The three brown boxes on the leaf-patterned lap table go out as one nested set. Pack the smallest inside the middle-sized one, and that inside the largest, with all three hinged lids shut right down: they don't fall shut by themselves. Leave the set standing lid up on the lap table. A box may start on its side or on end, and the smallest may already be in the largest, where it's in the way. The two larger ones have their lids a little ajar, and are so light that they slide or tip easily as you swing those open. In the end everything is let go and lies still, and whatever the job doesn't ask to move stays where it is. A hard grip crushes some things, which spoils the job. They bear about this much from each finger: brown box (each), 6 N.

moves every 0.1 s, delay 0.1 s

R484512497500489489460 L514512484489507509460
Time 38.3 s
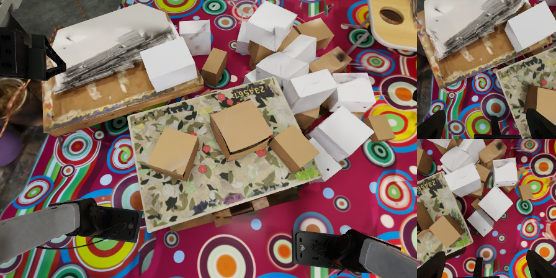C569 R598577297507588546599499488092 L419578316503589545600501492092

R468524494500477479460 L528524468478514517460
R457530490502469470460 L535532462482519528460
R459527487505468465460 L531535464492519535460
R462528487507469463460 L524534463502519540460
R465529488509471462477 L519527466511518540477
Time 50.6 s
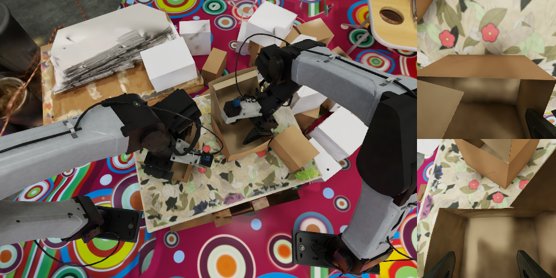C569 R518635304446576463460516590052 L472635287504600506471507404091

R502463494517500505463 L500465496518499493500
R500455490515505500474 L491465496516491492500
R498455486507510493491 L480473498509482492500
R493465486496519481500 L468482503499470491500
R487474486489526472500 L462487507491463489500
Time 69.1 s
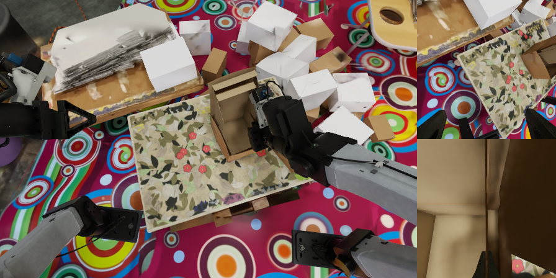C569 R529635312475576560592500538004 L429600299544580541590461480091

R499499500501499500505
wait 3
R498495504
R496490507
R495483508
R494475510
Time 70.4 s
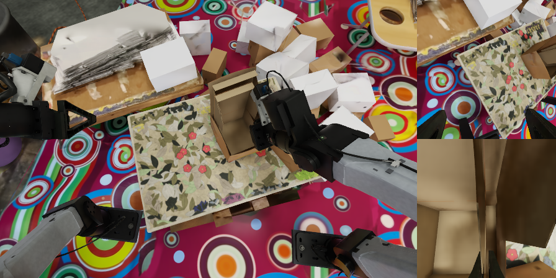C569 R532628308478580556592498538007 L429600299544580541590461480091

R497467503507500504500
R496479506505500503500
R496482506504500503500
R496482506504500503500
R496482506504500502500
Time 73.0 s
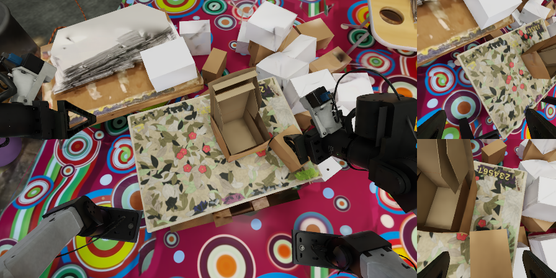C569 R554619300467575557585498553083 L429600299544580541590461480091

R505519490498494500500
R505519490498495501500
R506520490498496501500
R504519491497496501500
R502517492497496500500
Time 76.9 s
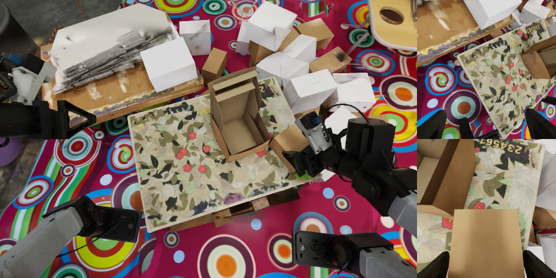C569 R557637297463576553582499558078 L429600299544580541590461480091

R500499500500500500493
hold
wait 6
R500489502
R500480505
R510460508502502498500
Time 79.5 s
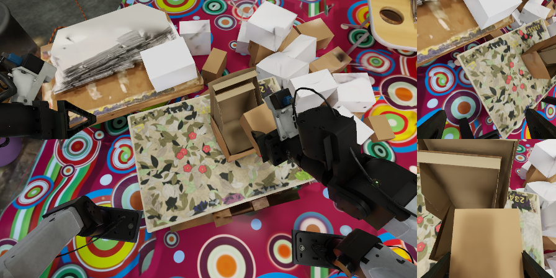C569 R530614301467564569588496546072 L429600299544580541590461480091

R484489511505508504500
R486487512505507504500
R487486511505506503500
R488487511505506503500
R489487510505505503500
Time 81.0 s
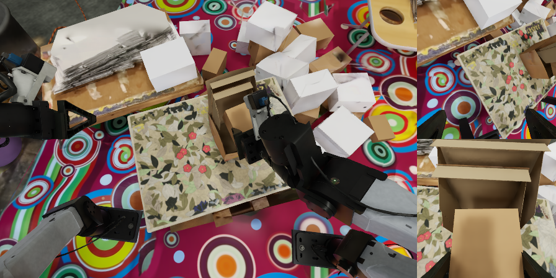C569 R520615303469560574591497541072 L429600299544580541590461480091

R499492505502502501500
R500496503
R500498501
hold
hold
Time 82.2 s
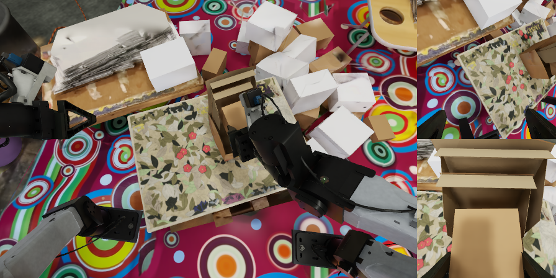C569 R518615304471559575593497537072 L429600299544580541590461480091

R499505502
R500509500
R501509499
R503513498
R503517497
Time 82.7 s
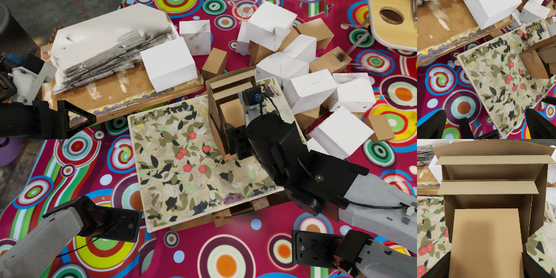C569 R517614305471557577593500536072 L429600299544580541590461480091

R504520496497500498500
R506524495496500497500
R506522495496500497500
R505522496494500496500
R505522497491500495500
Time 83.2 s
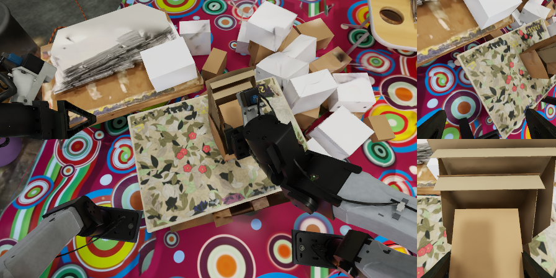C569 R516617306471558576593499536072 L429600299544580541590461480091

R504521498489500495500
R500510501493499499500
R497504503494499501500
R499507504492499500500
R499510505490499499500
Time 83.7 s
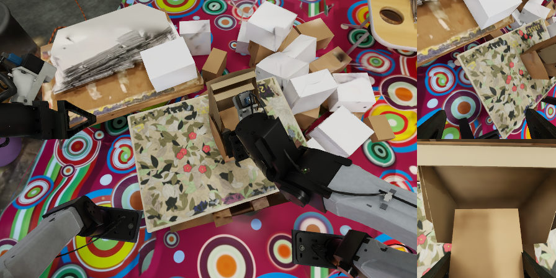C569 R517622305476568569593496536072 L429600299544580541590461480091

R499509504491499500500
R499508503493499501500
R499509502494499501500
R500511502494500500500
R500512502494500500500
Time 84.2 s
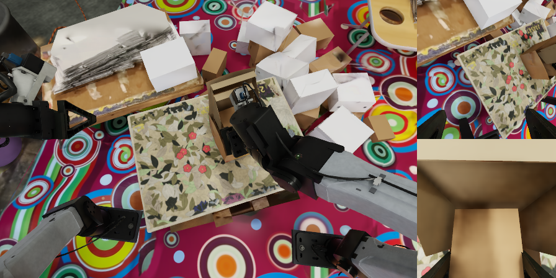C569 R516625306477574564593497537072 L429600299544580541590461480091

R501509502495500501500
R501509502497500501500
R501510501
R501511501
R502513500
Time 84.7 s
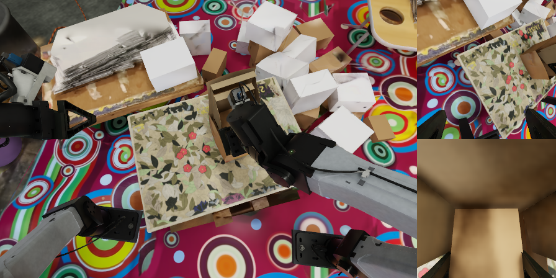C569 R515628307478575562593497536072 L429600299544580541590461480091

R503513499
R505516498497500500500
R506519497496500500500
R506522496496500499500
R508524495496500499500
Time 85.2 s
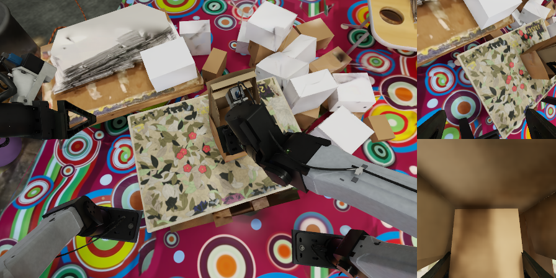C569 R514628308477574564593498536072 L429600299544580541590461480091

R509523494496500499500
R509520494496499499500
R508516494496500499500
R508516494496500499500
R508515494496500499500
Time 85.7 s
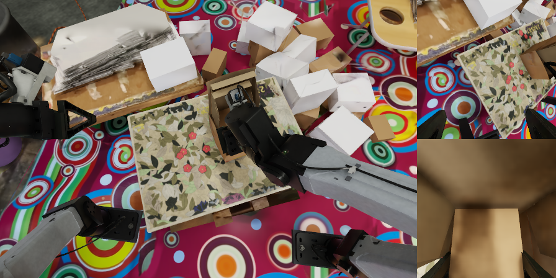C569 R514630308476573564593499536072 L429600299544580541590461480091

R508515494496499498500
R507512496496499499500
R504507497
R501504498
R500502499
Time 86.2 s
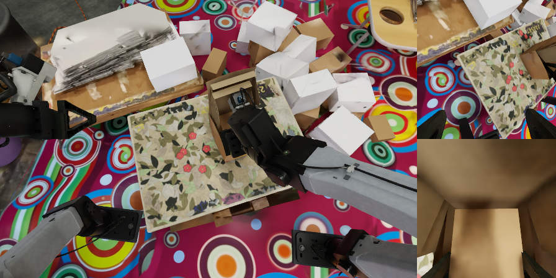C569 R516634307477576561593499536072 L429600299544580541590461480091

hold
hold
hold
hold
R500500500500500499508
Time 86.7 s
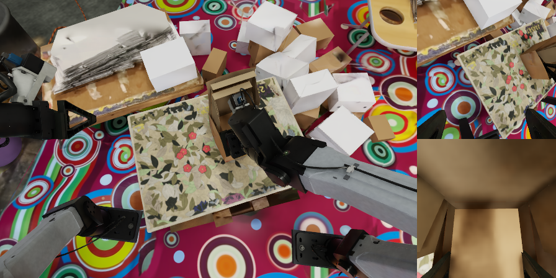C569 R516634307477576560593499537072 L429600299544580541590461480091

R500500500500500499508
R500499500501500500505
hold
hold
hold
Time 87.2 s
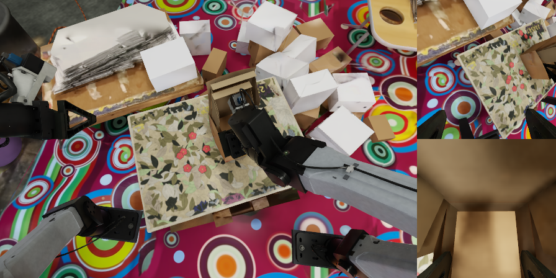C569 R516634307477576560593499537079 L429600299544580541590461480091

R499496502
R498492504
R497485504
R497478504
R497468502
R498458500503501503500
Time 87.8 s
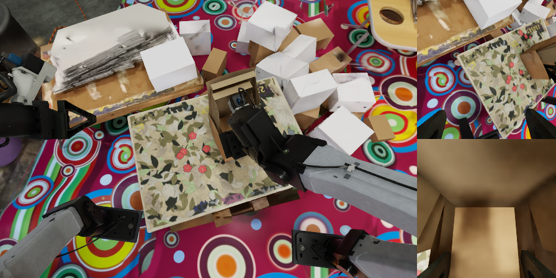C569 R517634305480580557593497537079 L429600299544580541590461480091

R496459503505501504500
R493464507506501506500
R493475506505501504500
R495480504504501503500
R495480505504501504500
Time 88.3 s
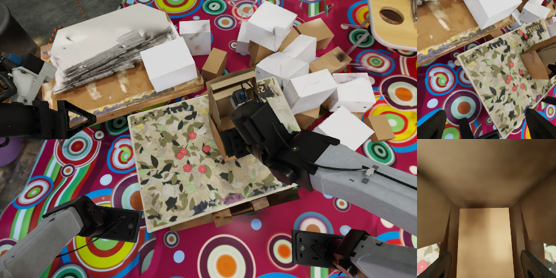C569 R518629305479579558593497537079 L429600299544580541590461480091

R495480506504501504500
R496482505504501503500
R497487503503501502500
R499495501
hold
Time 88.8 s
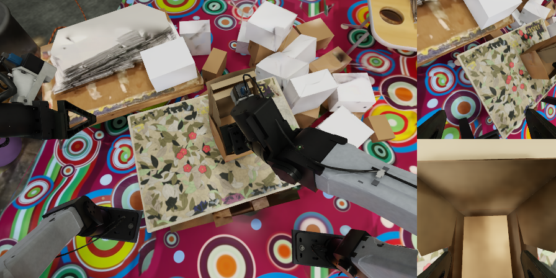C569 R517624307478576561593498536079 L429600299544580541590461480091

hold
hold
R522491496494500499500 L520499514499507503460
R545482492488501499500 L541499528498513505460
R558471493486501504500 L555499535497515506460
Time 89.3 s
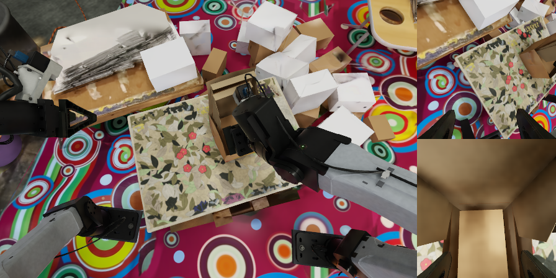C569 R525624304484582555594497533079 L435600302546581537588464470052

R557465495488500508500 L556499536496512508460
R554470492488497511500 L557498533497511509460
R552473490488495514500 L558498532499512510479
R550474490491495517500 L560498529501513511500
R548472491495494520500 L562498527503515511500
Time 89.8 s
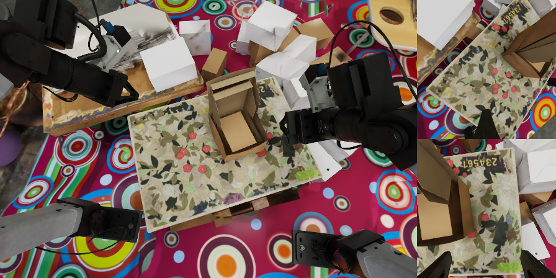C569 R556610302482589541597511520079 L463601314545587520580470448000

R547471491500494522500 L565498522505516510500
R546469492504494523500 L566498518506517510500
R529475496507493520500 L567499511507517509500
R513480501508491516500 L567500506507518509500
R498491503506490511500 L561501499507517508500
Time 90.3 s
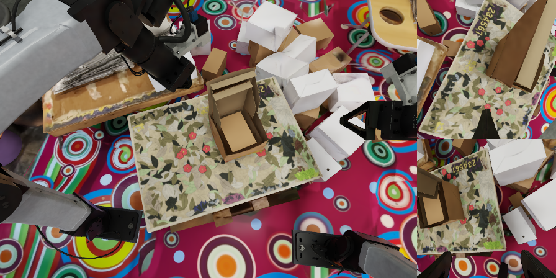C569 R577600298466584541594532513079 L493601320540591512564481426000

R494497504504492508500 L557501496508516507500
R493500504502494506500 L534500499506510505500
R495501504501496505500 L515500503505505504500
R496501504501497505500 L502500506503501503500
R497502504501497505500 L500500507503500502500
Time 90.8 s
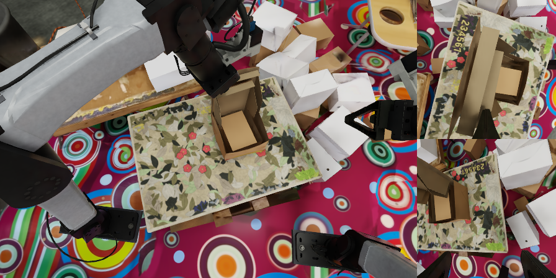C569 R577599298461582542592534519079 L507601317538592511553488416000

R498502503500498504500 L500501506
R498501502500498503500 L500502505
L500501504
L500501503
hold
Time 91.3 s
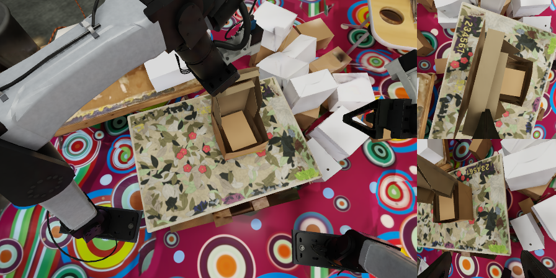C569 R576599299456580541590538521079 L507601318537592513553490416000

hold
hold
hold
L501497505502505501500
L503494510504511502500
L503496515507516502500
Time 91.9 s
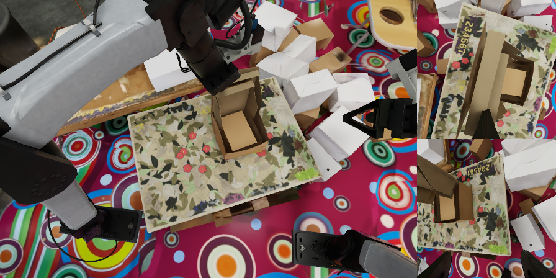C569 R576599299456580541590538521079 L508600319536593512550492414000

L502500517508518502500
L500508512506514502500
L500513506504510501500
L501515499502506500500
L499520493499503501500
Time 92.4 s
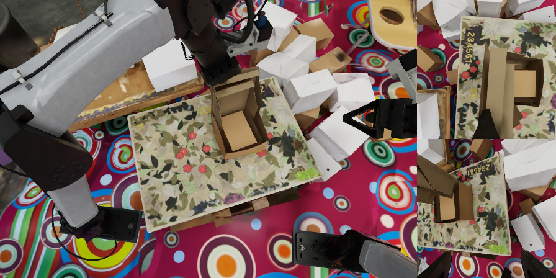C569 R576599299456580541590538521079 L509602325537592514536500407000

L501516482
L504509475
L506505468
L507502466
L506507464501498498500
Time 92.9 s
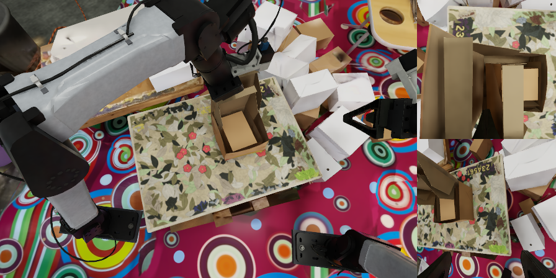C569 R576599299456580541590538521079 L512610318535593512532500405000

L506515463500497499500
L502512471499497499500
L501516472499497499500
L502518472500497498500
L500513475499497499500
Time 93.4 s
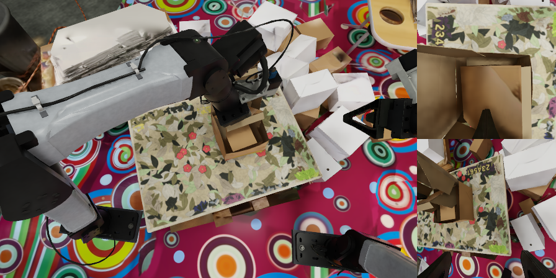C569 R576599299456580541590538521079 L516619308536592513533501405000

L499516478499497500500
L499516484500497499500
L497519484499497499500
L496511486
L496508490
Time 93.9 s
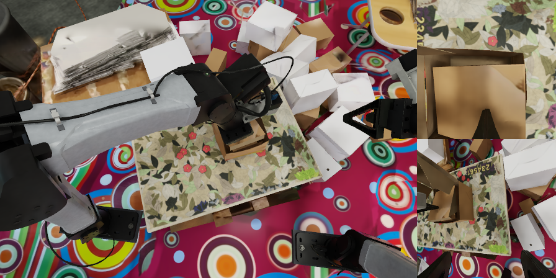C569 R576599299456580541590538521079 L518627302535593512533500406000

L497508492
L496510492
L495508491
L495507492
L496508492
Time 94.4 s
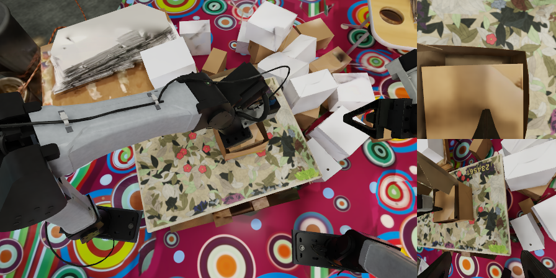C569 R576599299457580541590538521079 L518630302536592513534500406000

L495510492
L495511492
L495510492
L495508492
L495507492
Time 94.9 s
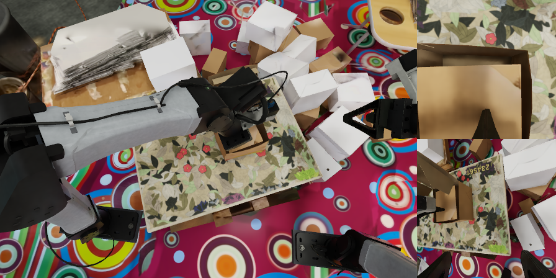C569 R576599299457580541590538521079 L519632301537592514534501406000

L495506493
L495506493
L495506493
L495506493
L494505493
L494505493
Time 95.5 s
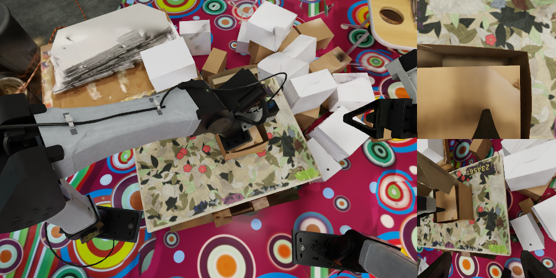C569 R576599299457580541590538521079 L519632301538591514535500406000

L495505495
L496505497
L497505498
L497504498
L499491499
L500478500
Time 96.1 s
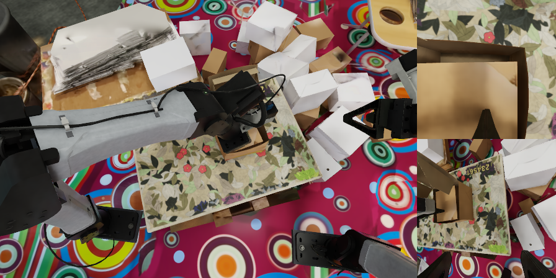C569 R576599299457580541590538521079 L518632300537592514535500406000

L496459506
L497442515501501496500
L496424527503503490500
L501434526504503488500
L497430528504504487500
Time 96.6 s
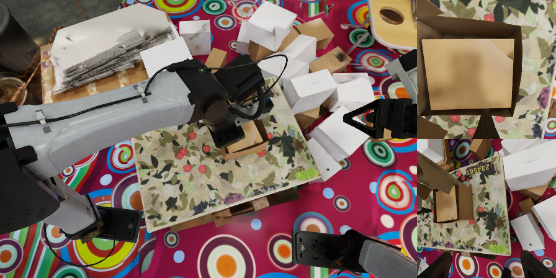C569 R576599299457580541590538521079 L510621302530595508536496407000

L491428527502506488500
L487420534502507486500
L488420544502508483500
L491427547501510483500
L502456549501511483500
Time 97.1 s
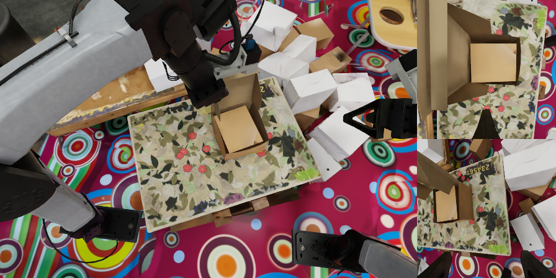C569 R576599299457580541590538521079 L501595313538593504534490407000

L511479546501511483500
L513492537500511485500
L512491529501510487500
L512492522503508488500
L513493517503506489500
